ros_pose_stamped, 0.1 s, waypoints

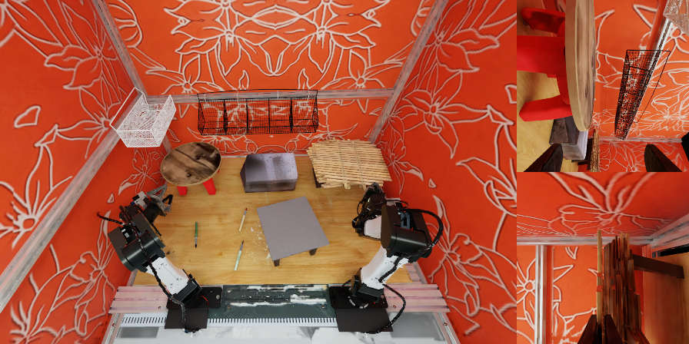R 405 -457 158, 88 -48 -3, -2 1 -100, 6. L 370 454 182, 94 -34 0, 1 1 100, 68. Camera -159 35 909, 66 2 -75, 0 -100 -3
right_pose: {position: {x: 0.4047, y: -0.4573, z: 0.1584}, orientation: {x: -0.365, y: 0.616, z: -0.600, w: 0.356}}
right_gripper: {position: 0.0064}
left_pose: {position: {x: 0.3701, y: 0.4535, z: 0.1817}, orientation: {x: 0.577, y: 0.411, z: 0.404, w: 0.578}}
left_gripper: {position: 0.0677}

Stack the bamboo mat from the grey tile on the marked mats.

right_pose: {position: {x: 0.4013, y: -0.4604, z: 0.1540}, orientation: {x: -0.358, y: 0.620, z: -0.603, w: 0.351}}
right_gripper: {position: 0.0000}
left_pose: {position: {x: 0.3701, y: 0.4535, z: 0.1817}, orientation: {x: 0.576, y: 0.410, z: 0.409, w: 0.577}}
left_gripper: {position: 0.0678}
